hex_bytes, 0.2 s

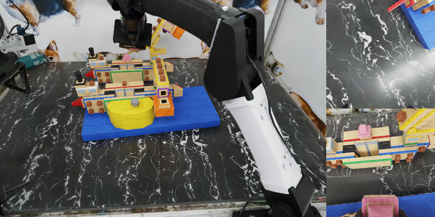R -90 292 616, -13 76 64, 99 13 4, 31. L -369 315 435, 18 97 19, 90 -8 -42, 50. Camera 505, 0 67 74, 100 0 0

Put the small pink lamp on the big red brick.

70979287E7DB79D785FFF800800800800800800718
